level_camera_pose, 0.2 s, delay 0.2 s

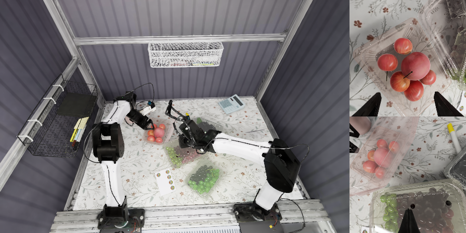R 36 732 458, -34 76 56, 94 20 29, 0. L -160 762 570, 48 87 11, 66 -27 -70, 74. Camera 870, -1 77 64, 100 1 0
R509683365466576556594520529000 L460690393548587511566473430074

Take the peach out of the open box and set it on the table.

L463691392545589507560476424075
